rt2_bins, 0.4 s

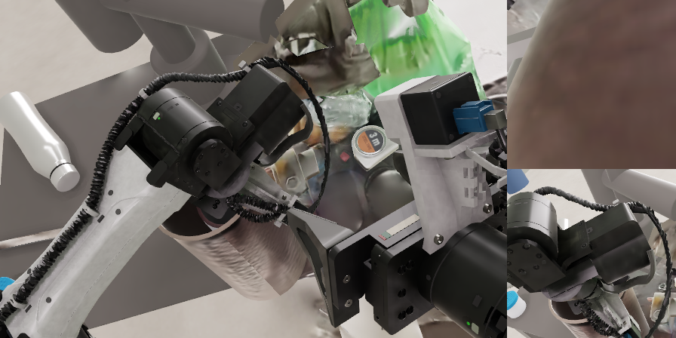R 180 -107 484, 61 74 -28, 65 -67 -37, 94. L 310 109 265, 42 40 -82, -85 48 -20, 23. Camera 19 -172 846, 42 34 -84, 16 -94 -30

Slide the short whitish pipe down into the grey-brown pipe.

0 128 128 128 128 128 128 0 126 118 147 136 131 87 193
